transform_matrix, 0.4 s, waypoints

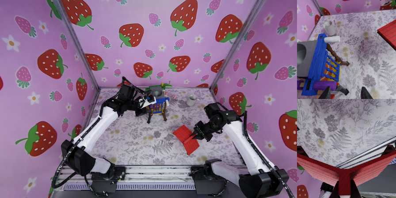R 160 -200 203, 1 48 -88, -78 -55 -31, 12. L 296 50 295, 27 -77 -58, -96 -16 -23, 41. Camera -124 55 882, 64 0 -77, 0 -100 -1
right matrix: 0.628 -0.778 0.009 0.160 -0.684 -0.547 0.483 -0.200 -0.371 -0.310 -0.876 0.203; gripper: 0.012
left matrix: -0.085 -0.959 0.270 0.296 -0.618 -0.161 -0.769 0.050 0.781 -0.233 -0.579 0.295; gripper: 0.041

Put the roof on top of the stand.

right matrix: 0.451 -0.884 0.119 0.183 -0.756 -0.308 0.577 -0.195 -0.474 -0.350 -0.808 0.225; gripper: 0.000
left matrix: -0.204 -0.954 0.220 0.262 -0.664 -0.030 -0.747 -0.008 0.719 -0.299 -0.628 0.301; gripper: 0.040
